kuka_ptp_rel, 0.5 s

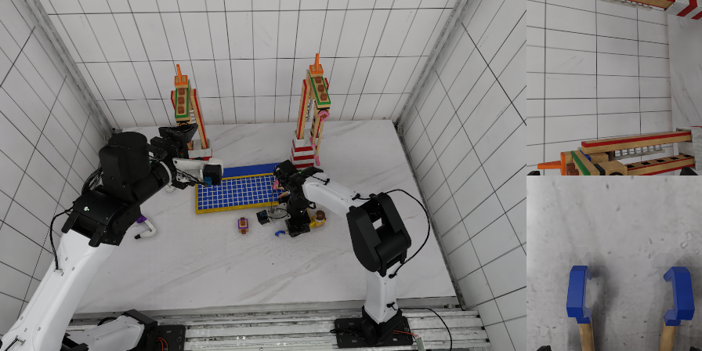R joints 30 114 81 -56 -7 -73, 315 -103 29, -4 12 -99, 98 22 -1, 79. L joints -26 69 86 -36 5 81, 330 129 412, 81 -49 -32, -36 1 -93, 76. Camera -99 -2 933, 55 -2 -83, -4 -100 0

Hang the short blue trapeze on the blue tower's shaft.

R: PTP_REL {A1 0.06, A2 0.62, A3 -0.66, A4 1.30, A5 0.00, A6 0.05}
R: GRIP(79.8)
L: GRIP(76.6)
